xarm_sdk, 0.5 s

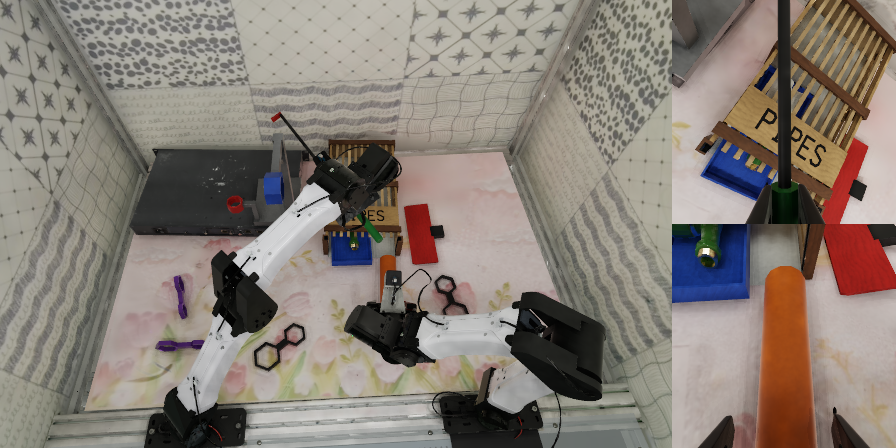R 230 -119 50, 75 -8 -65, -10 -99 1, 61. L 419 -39 204, 58 0 -82, 45 -83 32, 17. Camera -138 5 928, 57 -1 -82, -5 -100 -2
right.set_servo_cartesian([229.6, -118.7, 50.1, 179.4, -49.1, -5.3])
right.set_gripper_position(571)
left.set_servo_cartesian([419.5, -38.7, 203.5, 158.5, -28.7, 39.2])
left.set_gripper_position(158)

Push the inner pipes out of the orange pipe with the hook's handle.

right.set_servo_cartesian([239.3, -117.2, 33.4, 180.1, -47.9, -5.4])
right.set_gripper_position(563)
left.set_servo_cartesian([419.4, -38.6, 203.6, 158.5, -28.7, 39.2])
left.set_gripper_position(0)
